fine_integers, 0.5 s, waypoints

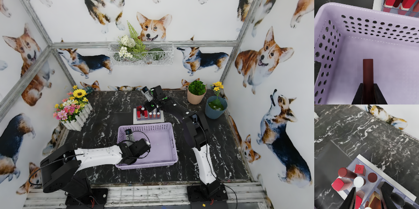R 509 8 122, 49 54 -68, 69 -72 -8, 35. L 250 86 67, 68 8 -73, 20 -98 8, 15. Camera -129 -44 889, 64 -2 -77, -3 -100 0
50872,768,12213,-24221,-9287,-10011,3539,24965,8601,6709,-28986,-3418,-11585,1500

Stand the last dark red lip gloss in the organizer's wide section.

43624,-1278,18561,-22229,-10132,-7239,3578,29309,4416,11871,-27627,-947,-18625,0
